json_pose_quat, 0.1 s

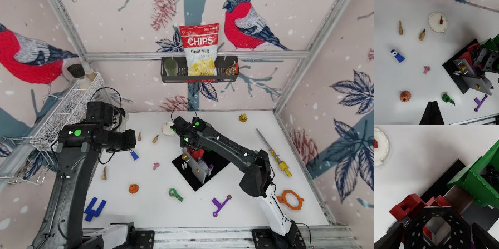R 393 19 135, 47 -13 -88, -15 -99 7, 88. L 288 271 300, 49 -22 -84, 0 -97 25, 0. Camera -51 62 798, 65 0 -76, -1 -100 -1
{"right": {"position": [0.393, 0.019, 0.135], "rotation": [0.051, 0.966, -0.063, 0.244], "gripper": 0.088}, "left": {"position": [0.288, 0.271, 0.300], "rotation": [0.121, 0.959, 0.033, 0.253], "gripper": 0.000}}

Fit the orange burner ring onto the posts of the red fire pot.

{"right": {"position": [0.383, 0.019, 0.150], "rotation": [0.052, 0.966, -0.067, 0.245], "gripper": 0.089}}
